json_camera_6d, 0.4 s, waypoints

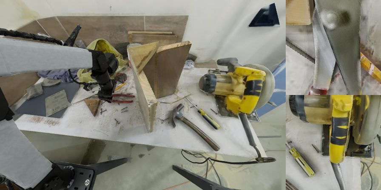R 391 -40 170, 9 9 99, 99 7 -10, 93. L -179 8 518, -5 54 84, 6 -84 55, 65. Camera 457, -6 -54 -84
{"right": {"position": [0.391, -0.040, 0.170], "rotation": [0.075, -0.994, 0.080, 0.993, 0.067, -0.096], "gripper": 0.093}, "left": {"position": [-0.179, 0.008, 0.518], "rotation": [-0.997, -0.074, -0.011, 0.056, -0.836, 0.545], "gripper": 0.065}}

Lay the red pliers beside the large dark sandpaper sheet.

{"right": {"position": [0.391, -0.040, 0.170], "rotation": [0.075, -0.994, 0.080, 0.993, 0.067, -0.096], "gripper": 0.093}, "left": {"position": [-0.174, 0.014, 0.530], "rotation": [-0.997, -0.073, 0.019, 0.072, -0.838, 0.541], "gripper": 0.065}}
